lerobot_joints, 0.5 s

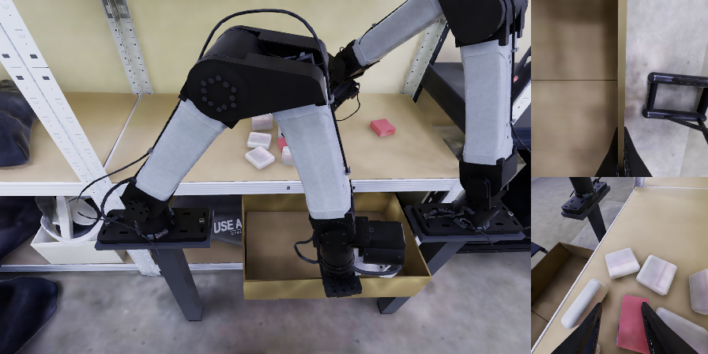R joints 35 119 71 -30 -50 -70, 245 24 521, -34 70 -62, 92 38 -8, 53. L joints -104 125 57 -9 -3 -13, -81 -55 387, -1 -23 -97, -100 1 1, 5. Camera -319 124 961, 70 -5 -72, -4 -100 2
{"right_j1.pos": 35.1, "right_j2.pos": 119.1, "right_j3.pos": 70.7, "right_j4.pos": -30.4, "right_j5.pos": -50.1, "right_j6.pos": -69.5, "right_grip.pos": 56, "left_j1.pos": -103.7, "left_j2.pos": 124.6, "left_j3.pos": 56.5, "left_j4.pos": -8.7, "left_j5.pos": -2.8, "left_j6.pos": -13.3, "left_grip.pos": 5}

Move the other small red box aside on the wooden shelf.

{"right_j1.pos": 41.9, "right_j2.pos": 120.2, "right_j3.pos": 78.4, "right_j4.pos": -36.6, "right_j5.pos": -27.0, "right_j6.pos": -65.1, "right_grip.pos": 55, "left_j1.pos": -103.7, "left_j2.pos": 124.6, "left_j3.pos": 56.5, "left_j4.pos": -8.7, "left_j5.pos": -2.8, "left_j6.pos": -13.3, "left_grip.pos": 0}
